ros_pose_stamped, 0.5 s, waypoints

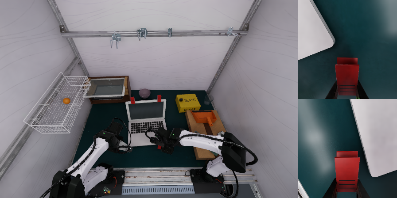R 155 -57 60, 13 12 -98, 96 -26 10, 26. L 173 256 62, 20 -3 -98, -90 38 -20, 27. Camera -134 52 890, 66 0 -75, -1 -100 0
right_pose: {position: {x: 0.1554, y: -0.0574, z: 0.0602}, orientation: {x: -0.788, y: -0.609, z: -0.087, w: 0.007}}
right_gripper: {position: 0.0255}
left_pose: {position: {x: 0.1728, y: 0.2562, z: 0.0622}, orientation: {x: -0.553, y: 0.827, z: -0.068, w: 0.075}}
left_gripper: {position: 0.0267}

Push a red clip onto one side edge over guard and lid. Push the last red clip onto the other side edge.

right_pose: {position: {x: 0.2763, y: -0.0987, z: 0.1098}, orientation: {x: -0.679, y: -0.627, z: -0.362, w: -0.122}}
right_gripper: {position: 0.0000}
left_pose: {position: {x: 0.2828, y: 0.2771, z: 0.1160}, orientation: {x: -0.594, y: 0.695, z: -0.269, w: 0.302}}
left_gripper: {position: 0.0000}
